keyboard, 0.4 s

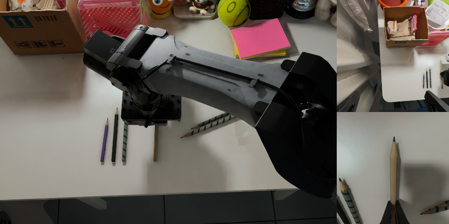R -65 690 245, 0 100 -1, 100 0 -3, 7. L -352 400 280, 3 88 47, 100 -1 -3, 95. Camera 709, -6 93 35, 100 6 0

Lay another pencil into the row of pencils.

R> d1 f7 x6
